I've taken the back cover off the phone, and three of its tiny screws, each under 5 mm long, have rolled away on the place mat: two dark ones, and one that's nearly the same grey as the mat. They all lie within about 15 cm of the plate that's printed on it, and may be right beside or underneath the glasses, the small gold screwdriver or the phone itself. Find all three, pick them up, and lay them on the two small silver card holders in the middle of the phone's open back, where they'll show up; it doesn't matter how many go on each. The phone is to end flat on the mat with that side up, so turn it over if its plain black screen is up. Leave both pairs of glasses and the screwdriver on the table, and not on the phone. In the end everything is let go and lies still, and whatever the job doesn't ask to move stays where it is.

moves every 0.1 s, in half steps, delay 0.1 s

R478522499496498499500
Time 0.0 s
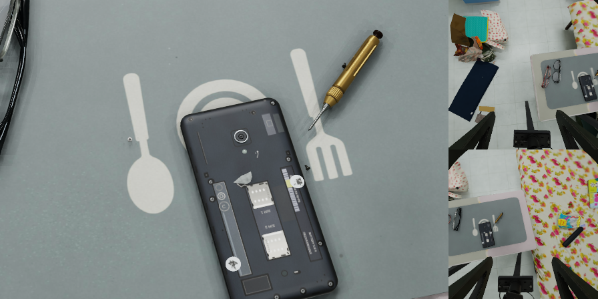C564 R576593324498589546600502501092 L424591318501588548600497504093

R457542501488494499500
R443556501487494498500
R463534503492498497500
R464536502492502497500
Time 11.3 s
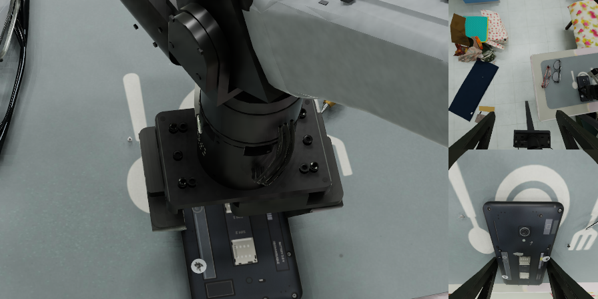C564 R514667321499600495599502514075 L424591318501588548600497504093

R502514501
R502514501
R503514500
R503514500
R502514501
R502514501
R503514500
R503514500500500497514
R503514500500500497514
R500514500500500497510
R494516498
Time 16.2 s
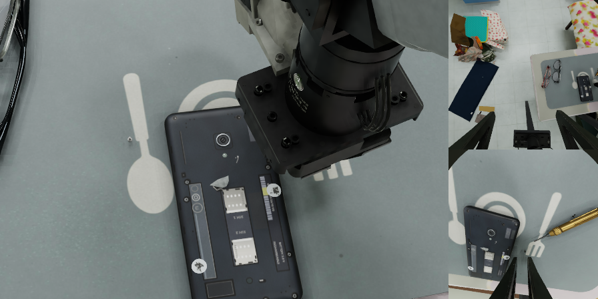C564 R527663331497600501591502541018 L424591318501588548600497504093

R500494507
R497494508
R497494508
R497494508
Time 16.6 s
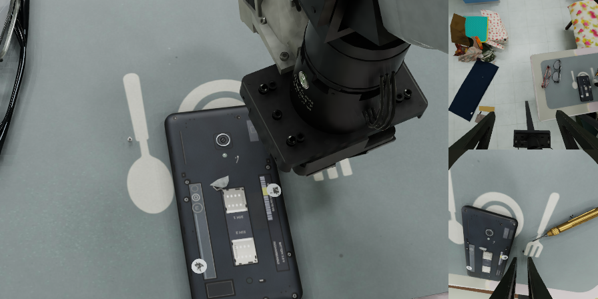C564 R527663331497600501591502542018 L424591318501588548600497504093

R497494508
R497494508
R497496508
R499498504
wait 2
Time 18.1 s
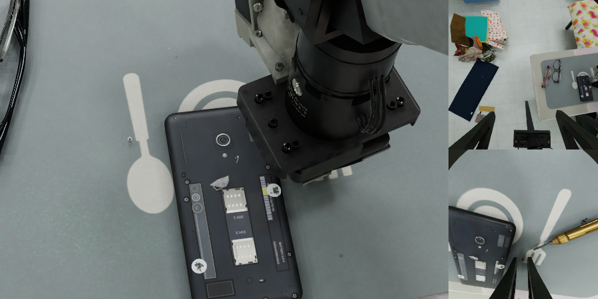C564 R528668331499600496591502542018 L424591318501588548600497504093

R508518499497500493500
R509522494496500492500
R510522493496500492500
R510522493496500492500
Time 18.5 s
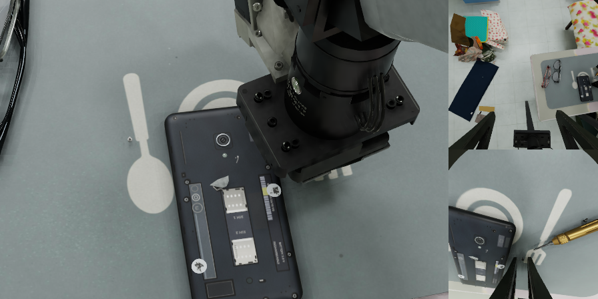C564 R528668331500600496591502542018 L424591318501588548600497504093

R510522493496500492500
R510522493496500492500
R510522493496500492500
R510522493496500492500
R510522493497500493500
R510522493497500493500
R510522493496500492495
R510522493496500492495
R510522493497500493494
R510522493497500493495
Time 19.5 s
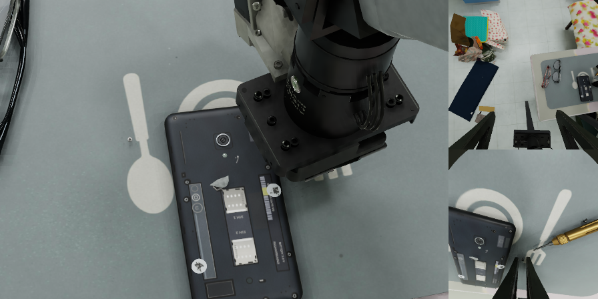C564 R528668331500600495591502542013 L424591318501588548600497504093

R511522491496500492495
R511522491496500492495
R511522491496500492495
R511522491497500493500
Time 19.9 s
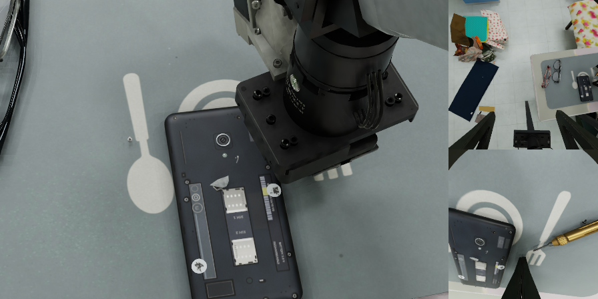C564 R528668331500600496591502542002 L424591318501588548600497504093

R511522491496500492500
R513522489496500492500
R511522491496500492507
R511522491496500492500
R511522491497500493500
R511522491497500493500
R513522489496500492500
R513522489496500492500
R511522491496500492500
R511522491496500492500
R507484497508500499500
R503446507519500504500
R498410513530502509500
R495378521540502514500
R480394498534494514500
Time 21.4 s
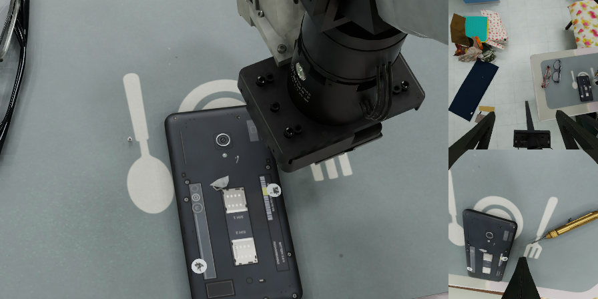C564 R527660333496600503591502542002 L424591318501588548600497504093

R467424471525486510500
R454466445512478504500
R444490428503472500500
R444502423500470500500
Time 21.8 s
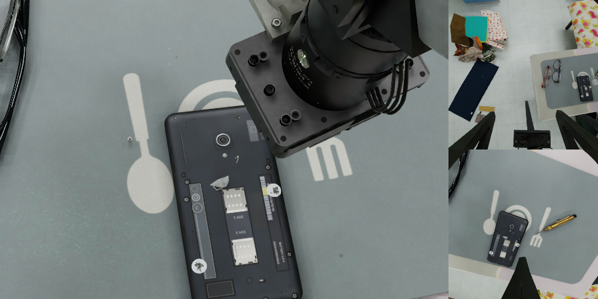C564 R521649330489598514587502549002 L424591318501588548600497504093

R465500446502480501500
R480510456497486498500
R485520462495490497500
R485530460492488494500
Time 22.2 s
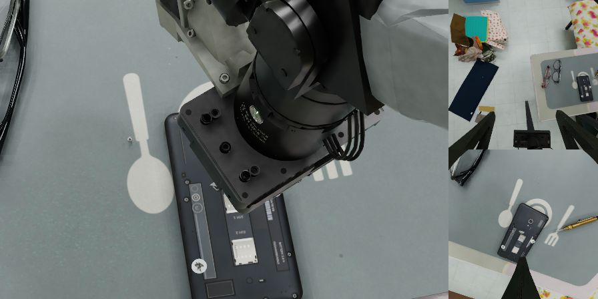C564 R515650323489599511582502557002 L424591318501588548600497504093

R493540465489492492500
R500544473490496490500
R505544476490496490500
R504536478491496491500
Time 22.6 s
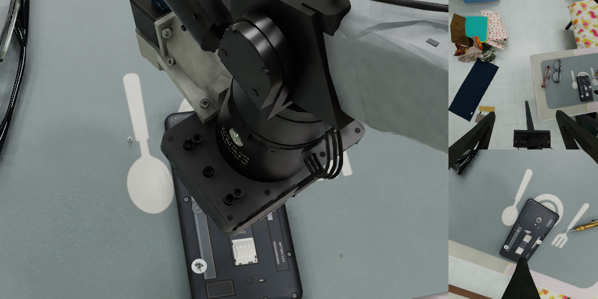C564 R514654320492599507580503560002 L424591318501588548600497504093

R504532481493498493500
R504530481493498493500
R504530481493498493500
R504530481493498493500
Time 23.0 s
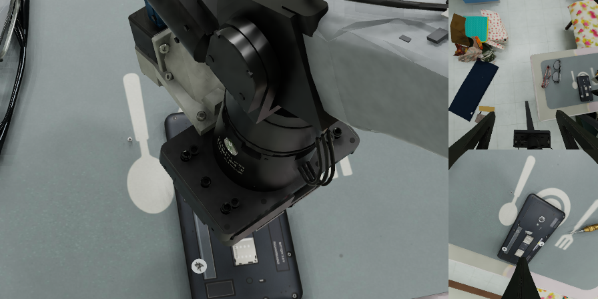C564 R514658319494600504580502560002 L424591318501588548600497504093

R503524482495498494500
R502516484
R502512484
R500510486
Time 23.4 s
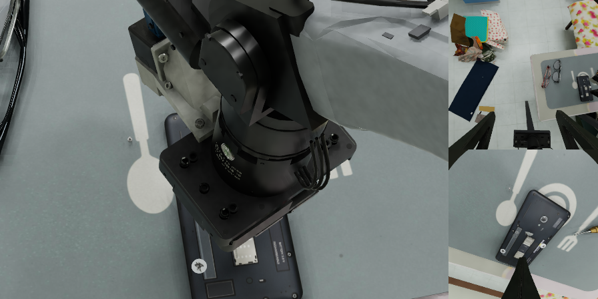C564 R515660319496600502580502560002 L424591318501588548600497504093

R500512486
R499512484
R500512486
R500510486
R500510486
R500510486
R500510486
R500510486
R502510487
R504508491
R502504497
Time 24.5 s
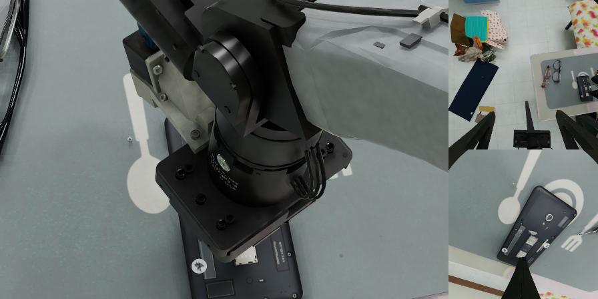C564 R514661317497600500579502561002 L424591318501588548600497504093

hold
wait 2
R500510497497500500500
R499520494494500498500
R503528492492500497500
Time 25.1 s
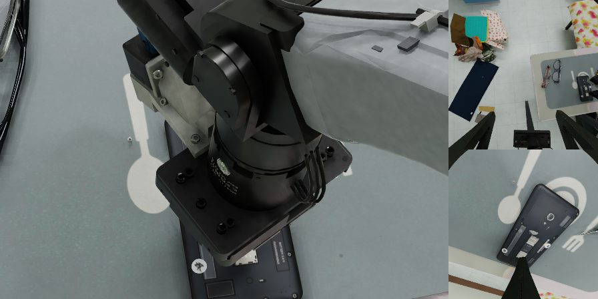C564 R514661317497600500579502561002 L424591318501588548600497504093

R506528492492500494500
R505522493493500495500
R505518493493500495500
R503516495495500497500
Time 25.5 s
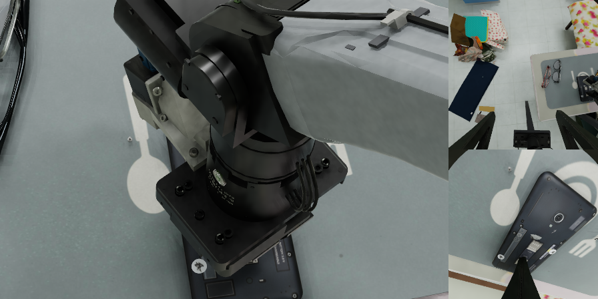C564 R515665316500600496579502561002 L424591318501588548600497504093

R505520493493500495500
R506522492493500495500
R506522492493500495500
R506522492493500495500
R506522492493500495500
R506522492493500495500
R506522492493500495500
R506522492493500495500
R506522492493500495500
R506522492493500495500
R506522492493500495514
R506522492493500495513
R506522492493500495507
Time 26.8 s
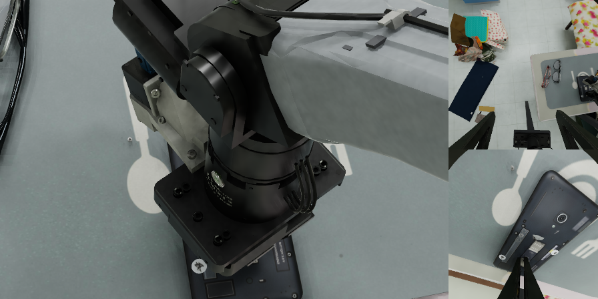C564 R514666315499600495579504561011 L424591318501588548600497504093

R512522497495502494500
R512522497495502494500
R512522497495502494500
R512522497495502494500
R511522498495502494500
R507486505504502501500
R499448512515502510500
R496418519526502519500
R491392526535502527500
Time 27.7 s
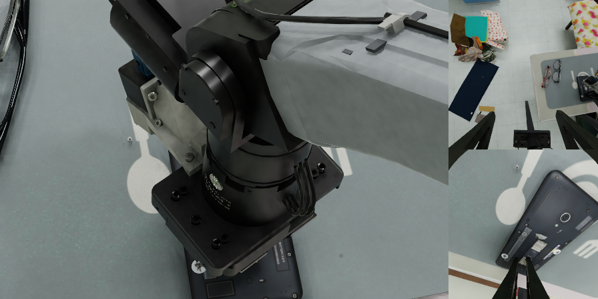C564 R514664315497600497579504562014 L424591318501588548600497504093

R496400534531514522500
R508426533517526514500
R521456540504540505500
R530460554500548503500
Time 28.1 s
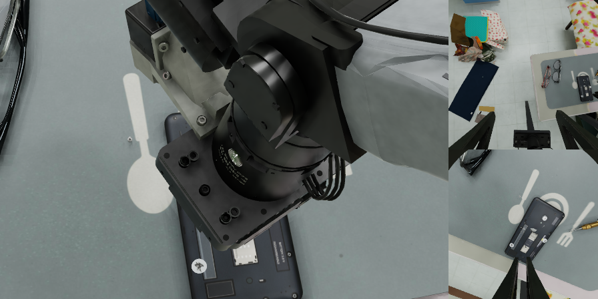C564 R513652318488599509581505558014 L424591318501588548600497504093

R530466561500554503500
R532482558497556500500
R536488553496556499506
R535488554496556499506
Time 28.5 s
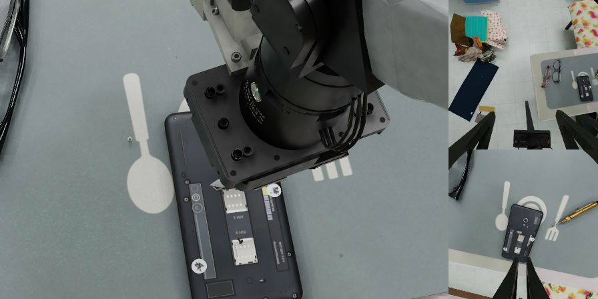C564 R517650325490599509593506536016 L424591318501588548600497504093

R535484554497556500500
R535486554497556500500
R536486553496558499500
R536486556496558499500
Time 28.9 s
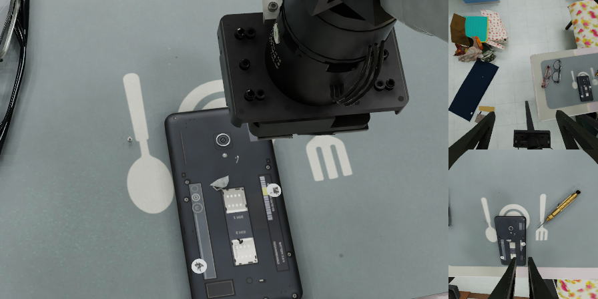C564 R522650331493600506599507510020 L424591318501588548600497504093

R536488556496558499505
R538488554497556498505
R537488551497556498500
R537488551497556498500
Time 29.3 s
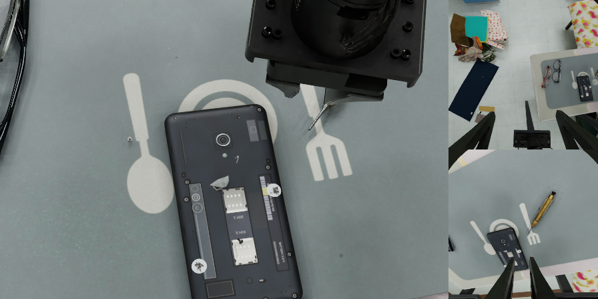C564 R527651338495600503598505483024 L424591318501588548600497504093

R539490552497558498500
R539492555496558499500
R537502548496554499500
R531510542497548498500
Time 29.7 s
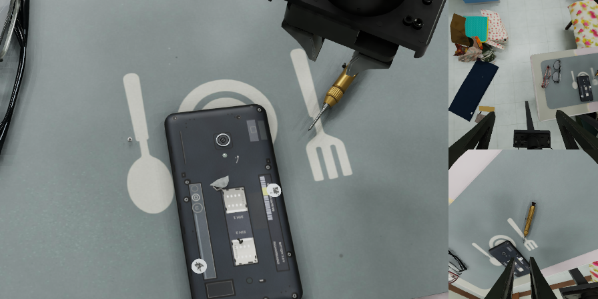C564 R532651344497600499590502457024 L424591318501588548600497504093

R523508526498534499500
R514508518500522500500
R511508515503512500500
R511510513502508501500
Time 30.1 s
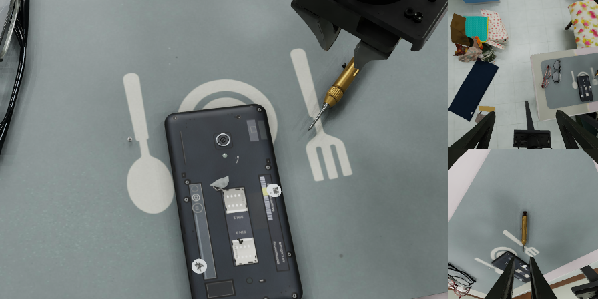C564 R534654347498600497583500444024 L424591318501588548600497504093

R512516511500506500500
R514520505
R515524503498506499500
R516524502498506499500
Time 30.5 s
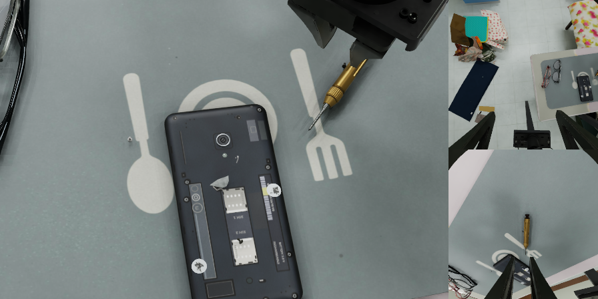C564 R534656348497600498583501444024 L424591318501588548600497504093

R516518502498506499500
R516512502
R515508503
R515506503
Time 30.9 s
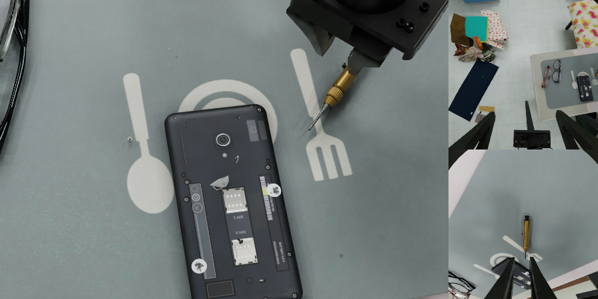C564 R534658348497600498582501443024 L424591318501588548600497504093

R515506503
R515506503
R515506503
R512504501
R507502500
hold
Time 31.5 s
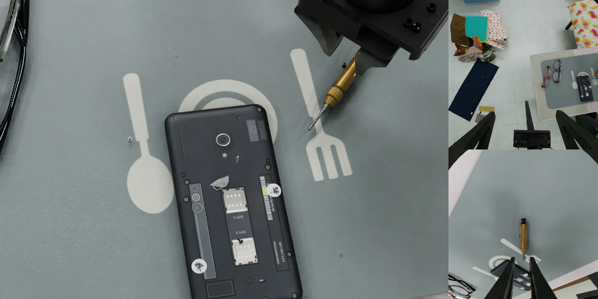C564 R535659348498600498581501442024 L424591318501588548600497504093

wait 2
R502508501
R502516501
R503524500
R504528498
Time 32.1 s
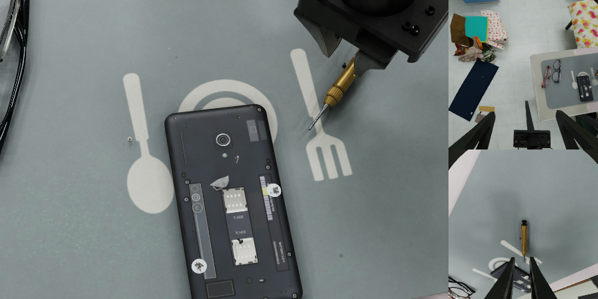C564 R535660349497600498581501442024 L424591318501588548600497504093

R504528498
R504528498
R504522498
R502518497497500498500
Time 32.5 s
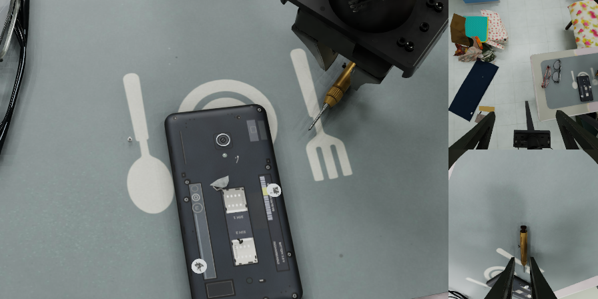C564 R535665349497600498581501441024 L424591318501588548600497504093

R502516497
R501518498
R501518498
R502518497
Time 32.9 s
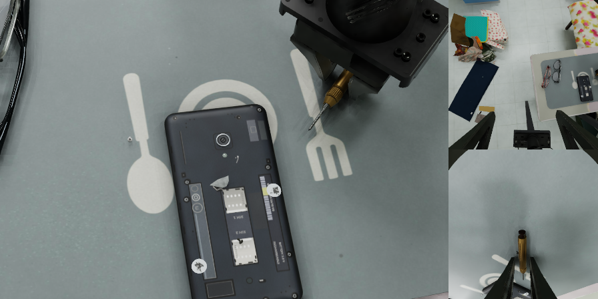C564 R536668348498600497581500441024 L424591318501588548600497504093

R502516497
R502516497
R502516497
R502516497
R502516497
R502516497
R502516497
R502516497
R502516497497500498495
R502516497497500498495
R502516497497500498494
R505516496497500498494
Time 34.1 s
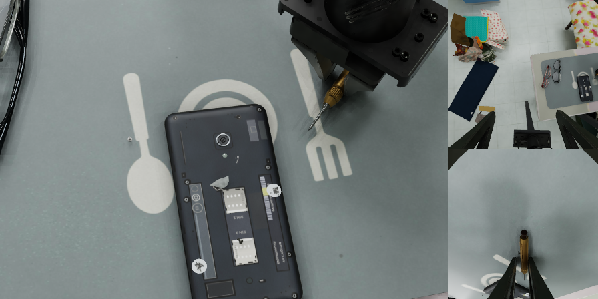C564 R535668349497600498581501441019 L424591318501588548600497504093

R506516495495500497494
R507516493496500495494
R507516493496500495495
R507516493496500495495
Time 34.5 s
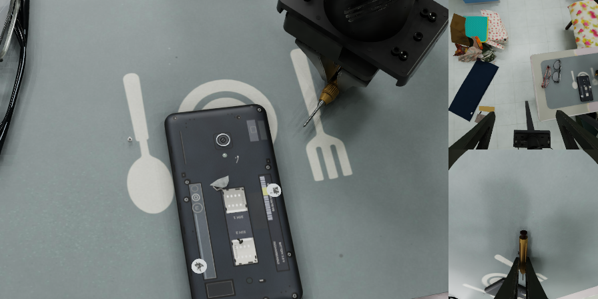C564 R535668349496600498581502441011 L424591318501588548600497504093

R507516493495498497495
R507516493495498497495
R507516493496498495495
R507516493496500495507
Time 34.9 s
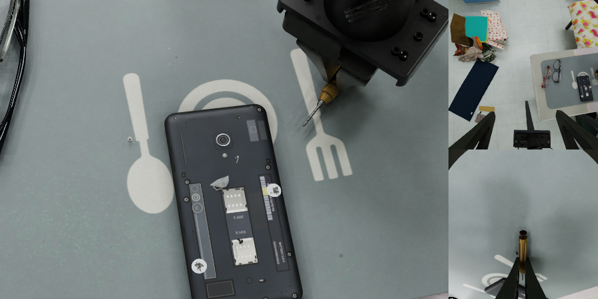C564 R535668349496600498581502441010 L424591318501588548600497504093

R507516493495500497500
R507516493495498497500
R507516493496498495500
R507516493496498495500
R507516493495500497500
R507516493495500497500
R507516493496498495500
R506488499504498498500
R507462505510500500500
R525464489506500499500
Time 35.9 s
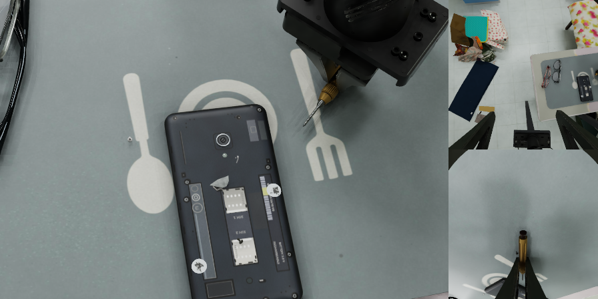C564 R535668349496600498581502441010 L424591318501588548600497504093

R541466478501500498500
R546466477500498497500
R535466486
R520478492504494498500
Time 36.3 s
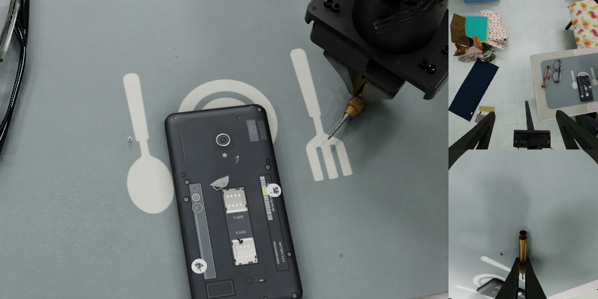C564 R540668346497600496579500439010 L424591318501588548600497504093

R511486495504492498500
R507492497504494498500
R508494496504494498500
R507500493502494497500
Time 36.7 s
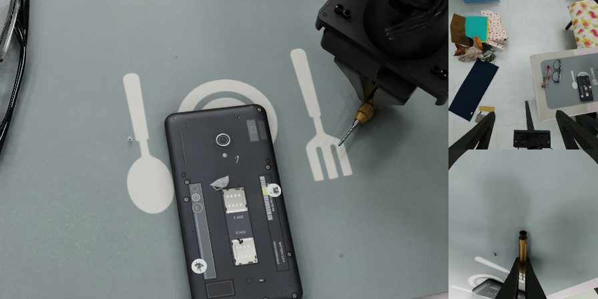C564 R541668345497600496580500439010 L424591318501588548600497504093

R507506493500494497500
R507512493500494497500
R509518491498494496500
R509518491498496496500
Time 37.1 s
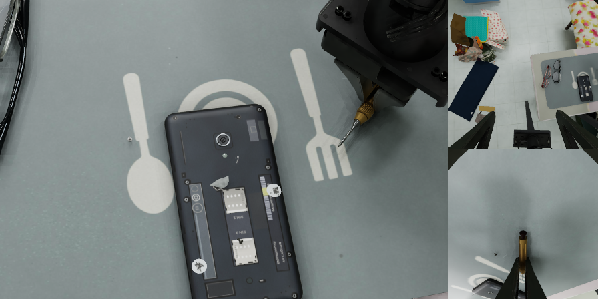C564 R541668345496600497580501440010 L424591318501588548600497504093

R509518491496496495500
R509518491496496495500
R509518491496496495500
R509518491496496495500
R509518491496496495500
R509518491496496495500
R509518491496496495500
R509518491496496495500
R509518491496496495514
R509518491496496495510
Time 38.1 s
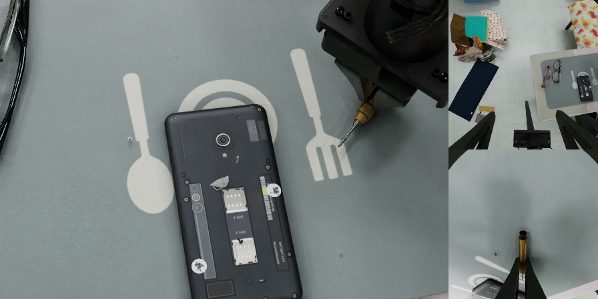C564 R542668345497600497580501440013 L424591318501588548600497504093

R505518493497496498505
R500518497
R500518497498494499500
R500518497498494499500
R500518497498494499500
R501518498
R499484504509494501500
R496448512519494504500
